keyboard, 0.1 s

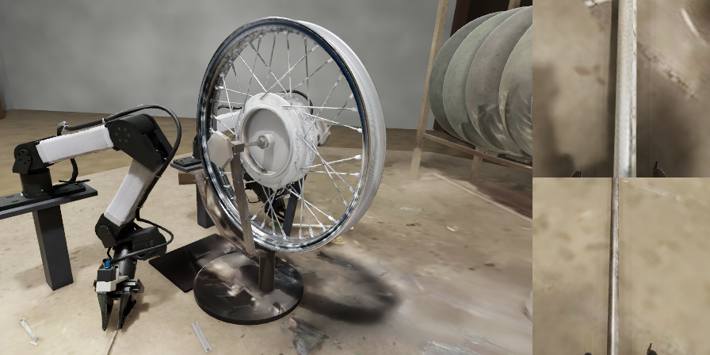R -324 564 618, 6 57 -82, -100 -1 -8, 26. L 87 563 1166, 61 79 -1, -2 1 -100, 35. Camera 593, 1 33 95, 100 -3 0

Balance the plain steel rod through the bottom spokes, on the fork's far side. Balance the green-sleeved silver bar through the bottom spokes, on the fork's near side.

R> f3 x1 L> f3 x1
